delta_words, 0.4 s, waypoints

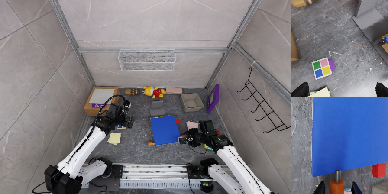R 254 760 305, -48 78 40, -13 -51 85, 36. L -125 680 398, 26 77 58, 91 0 -42, 93. Camera 892, 0 76 65, 100 0 0

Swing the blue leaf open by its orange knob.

R right 3 down 5 away 3 cw 1 tipright 1 close 36 L right 0 tipaway 0
